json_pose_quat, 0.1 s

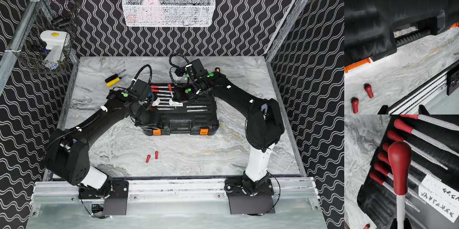R 364 4 152, 14 61 -78, 43 -75 -51, 5. L 231 76 153, -3 -54 -84, -18 -83 53, 27. Camera -148 40 944, 48 -2 -88, -2 -100 2
{"right": {"position": [0.364, 0.004, 0.152], "rotation": [0.301, -0.925, -0.187, -0.138], "gripper": 0.005}, "left": {"position": [0.231, 0.076, 0.153], "rotation": [0.280, 0.956, -0.089, 0.008], "gripper": 0.027}}

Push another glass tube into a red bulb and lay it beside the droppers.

{"right": {"position": [0.335, 0.006, 0.145], "rotation": [0.259, -0.924, -0.260, -0.106], "gripper": 0.000}, "left": {"position": [0.234, 0.099, 0.143], "rotation": [0.173, 0.975, -0.098, 0.098], "gripper": 0.028}}
